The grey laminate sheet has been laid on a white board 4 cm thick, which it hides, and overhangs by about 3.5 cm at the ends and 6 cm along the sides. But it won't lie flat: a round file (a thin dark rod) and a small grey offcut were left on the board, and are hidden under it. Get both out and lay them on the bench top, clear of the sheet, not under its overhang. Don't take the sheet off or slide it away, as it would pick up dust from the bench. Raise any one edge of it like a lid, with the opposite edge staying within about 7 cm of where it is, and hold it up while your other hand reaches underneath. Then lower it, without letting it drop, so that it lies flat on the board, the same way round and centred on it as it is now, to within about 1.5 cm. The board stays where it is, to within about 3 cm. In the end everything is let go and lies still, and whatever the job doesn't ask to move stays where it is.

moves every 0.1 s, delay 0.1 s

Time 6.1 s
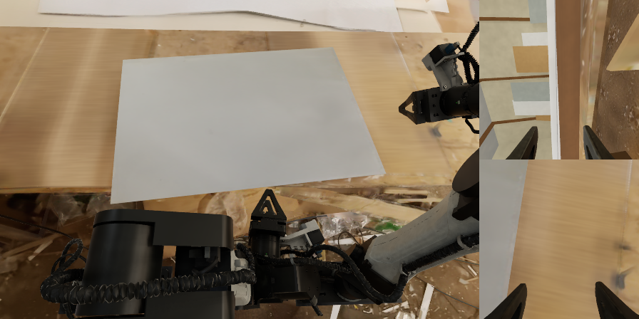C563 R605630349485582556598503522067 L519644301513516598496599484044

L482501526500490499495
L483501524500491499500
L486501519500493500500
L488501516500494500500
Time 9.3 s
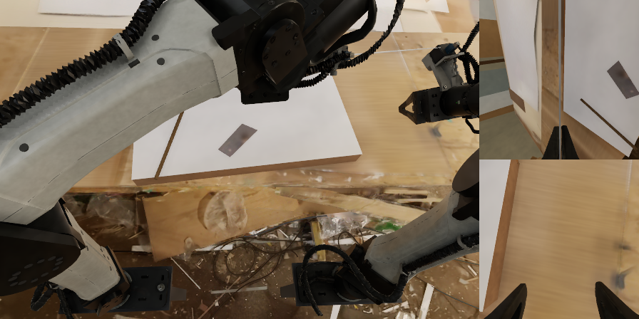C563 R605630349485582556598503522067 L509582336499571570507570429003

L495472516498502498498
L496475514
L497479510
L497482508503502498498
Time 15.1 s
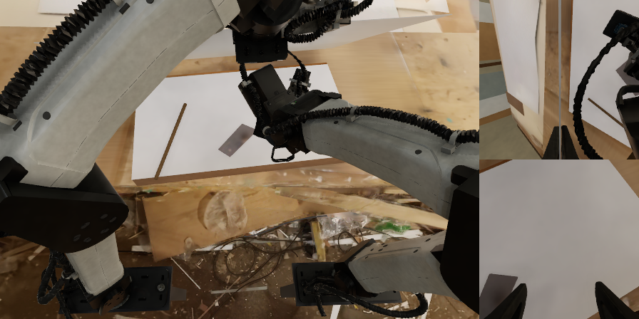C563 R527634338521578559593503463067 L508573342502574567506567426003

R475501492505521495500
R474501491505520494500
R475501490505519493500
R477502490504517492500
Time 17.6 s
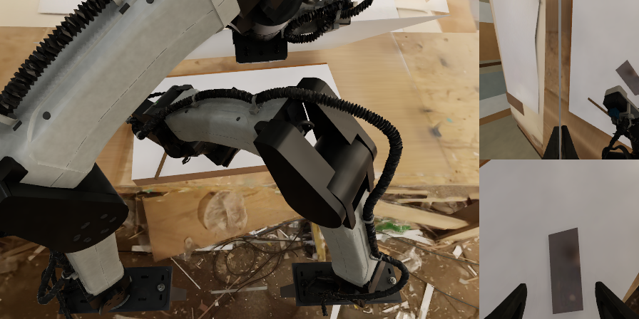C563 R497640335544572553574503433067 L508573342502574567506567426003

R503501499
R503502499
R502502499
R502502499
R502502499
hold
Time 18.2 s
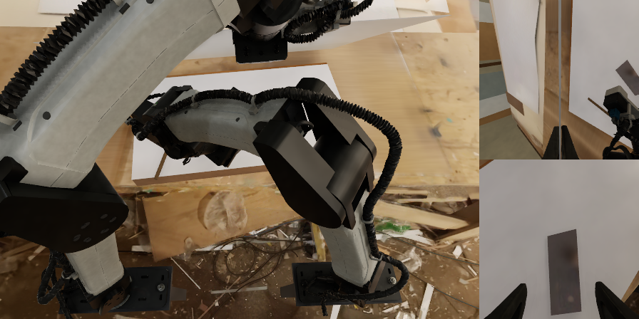C563 R498640334545572553574502433067 L508573342502574567506567426003

hold
hold
hold
R502506503
R506512506
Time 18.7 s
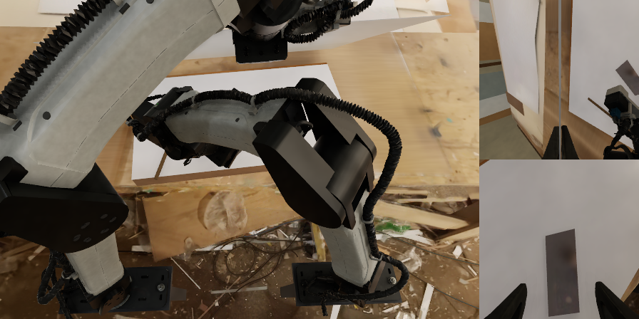C563 R498641334546572553574502433067 L508573342502574567506567426003

R506514508
R503513511502499502500
R500510513502499503500
R499509512503499503500
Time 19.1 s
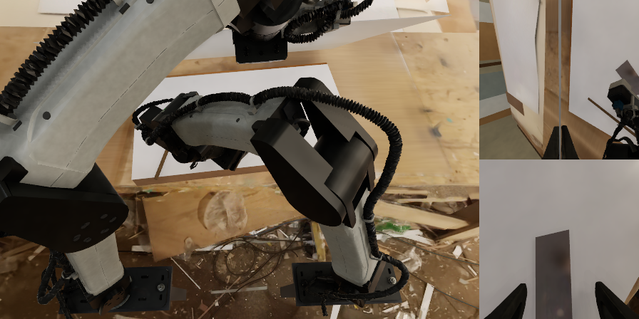C563 R501644334547572551575498434067 L508573342502574567506567426003

R498507511503499503500
R498507510503499503500
R499507509501499503500
R499508508500500503500
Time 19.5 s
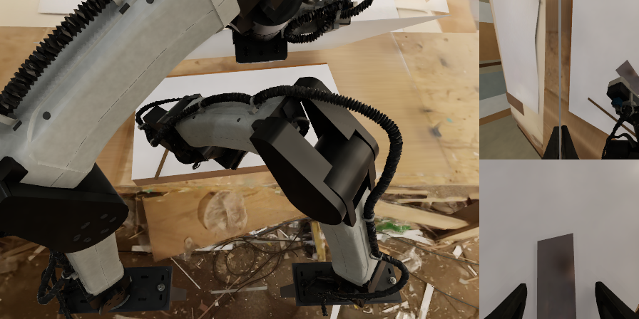C563 R502646336547570554576500435067 L508573342502574567506567426003

R499508506499500504500
R499508504499500504500
R498508503498500503500
R498508502498500504500
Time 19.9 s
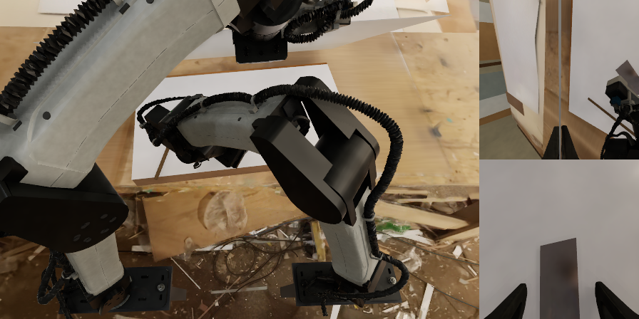C563 R502646337546569555576501435067 L508573342502574567506567426003

R498507501497500504460
R498507501497500504460
R500507499496501502460
R500507498497501502463
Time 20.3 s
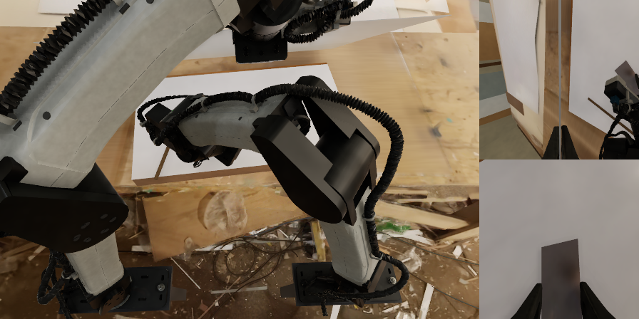C563 R502646338545569556576503435037 L508573342502574567506567426003

R500507497497501502463
R500507498497501502463
R499498496497501502490
R497489495497501502490
R496477493497501502490
R494464490497501502490
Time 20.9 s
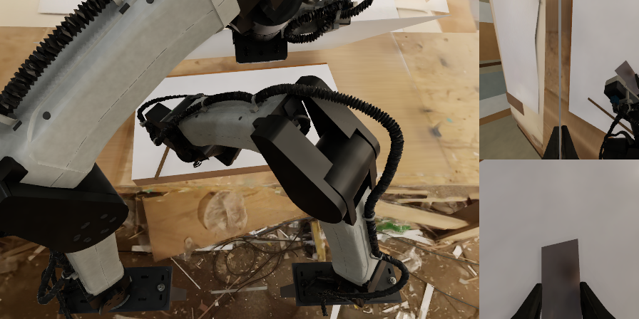C563 R502646338545570556576502435037 L508573342502574567506567426003

R494465491
R494468495
R495471499505500502490
R494472501506500503490
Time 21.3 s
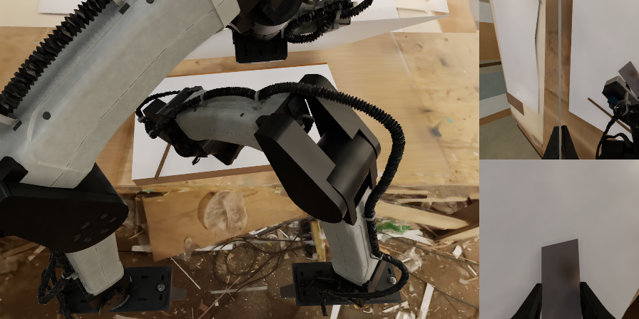C563 R502644335546573549576496435037 L508573342502574567506567426003

R493472503507500503490
R493472503507500503490
R493475503507500503490
R495482503506500501490
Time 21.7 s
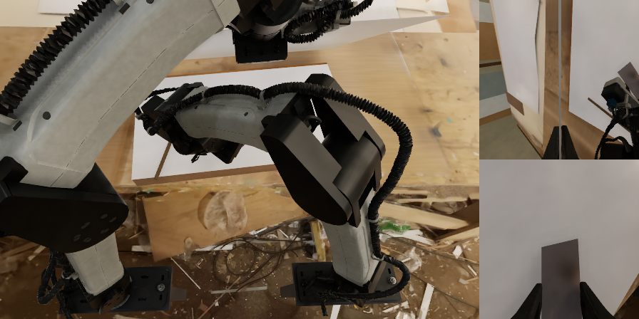C563 R501641335545574550575499434037 L508573342502574567506567426003

R499492502504500499490
R501498502
R501500502
R501501502
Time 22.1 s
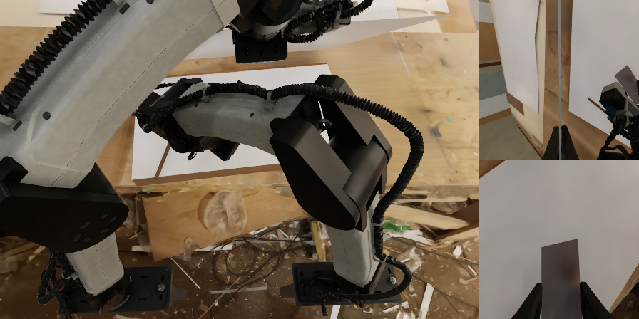C563 R500637336544572553575502434037 L508573342502574567506567426003

R500502501
R499502501
R499503500
R499503500
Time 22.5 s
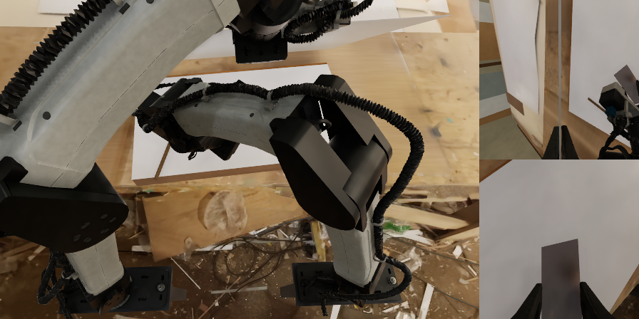C563 R501637336545572554575502434037 L508573342502574567506567426003

R499503500
R499503500
R499503500
R512503503499498500490
R524503507499497500490
R538502509500495500490
R545497514501494502490
R538494516502493504490
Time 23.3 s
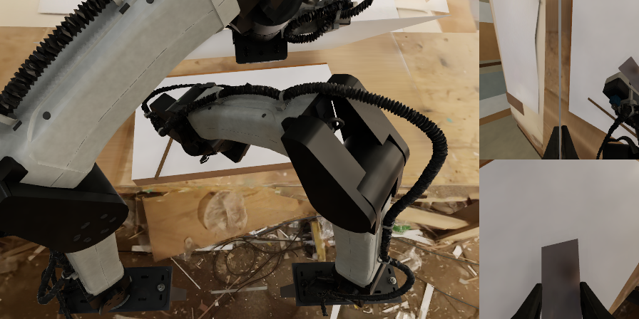C563 R508639335546572553577498436037 L508573342502574567506567426003

R534494518503490504490
R533498518502488503490
R537500518502487503490
R523499516502490504490
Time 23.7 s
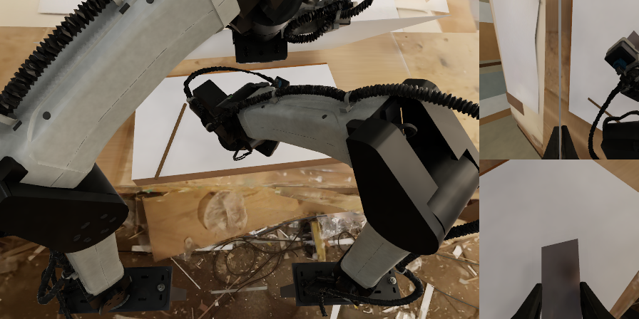C563 R523638338543571555580497441037 L508573342502574567506567426003

R521499516502488505490
R522499517502486505490
R532501516501485505490
R522498515502488505490
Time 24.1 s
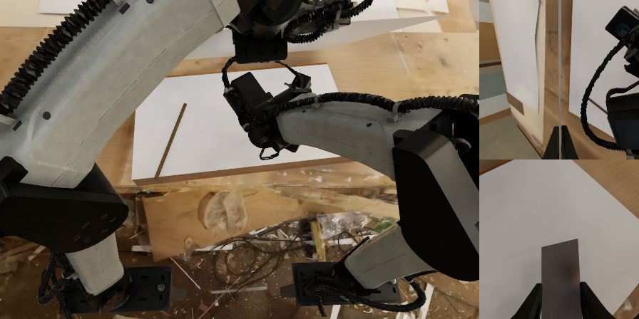C563 R535638341540572557585496447037 L508573342502574567506567426003

R518497517503486506490
R520497518503484506490
R530498518503483506490
R521495517505486506490
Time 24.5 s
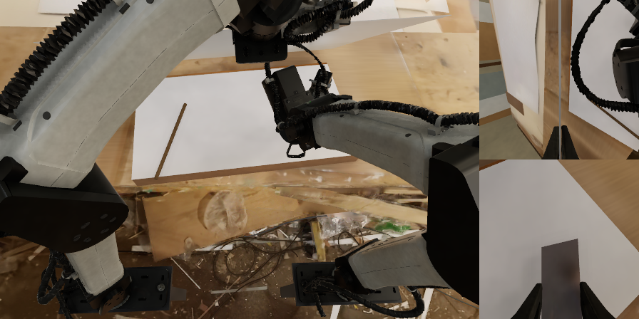C563 R546639343535574558588495453037 L508573342502574567506567426003

R516494519506483506490
R517494520506481506490
R527494521506481505490
R519492519507484505490
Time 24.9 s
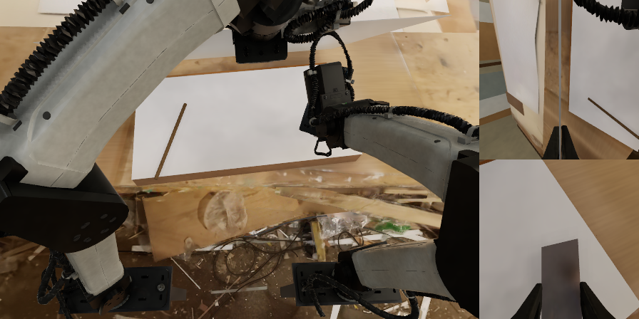C563 R558639345528576559592496461037 L508573342502574567506567426003

R515491520508482504490
R518490521509481505490
R528491522509481505490
R520491520509484504490
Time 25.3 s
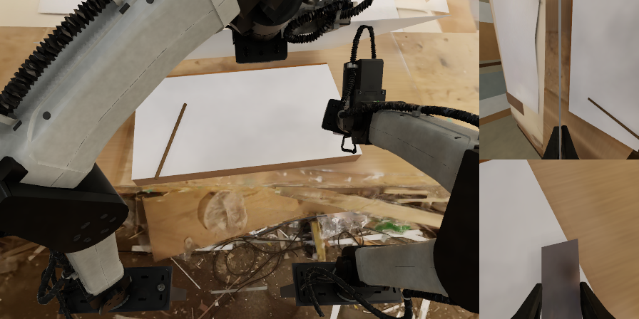C563 R568640348522577560595497469037 L508573342502574567506567426003

R516491522509482503490
R518491526509481503490
R529488529510481503490
R523484529511485502490
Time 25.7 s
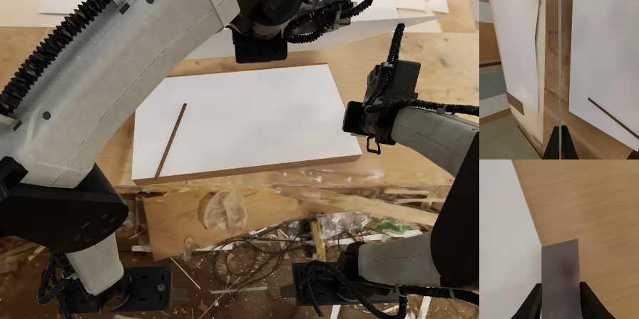C563 R578642348515579559597499477037 L508573342502574567506567426003

R521483529512484502490
R523485529512483502490
R533488529511484502490
R525488524510487501490
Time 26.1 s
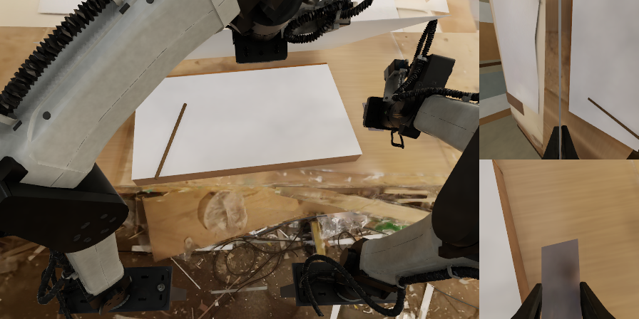C563 R587641352510579561599500484037 L508573342502574567506567426003

R519497522510487501490
R516506520509488502490
R520512521509489502490
R518503519510492501490
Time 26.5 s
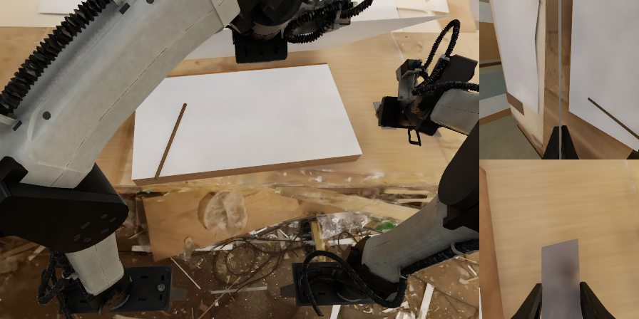C563 R597645354505579561599502490037 L508573342502574567506567426003

R511498521513492499490
R506496523514492499490
R506501522514493499490
R506504519512494500490
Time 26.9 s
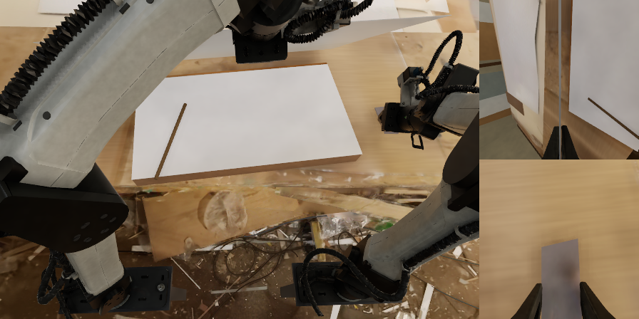C563 R600650355503580560600502491037 L508573342502574567506567426003

R505500517512495500490
R503499515512495500490
R502499513511495500490
R501501511510495501490
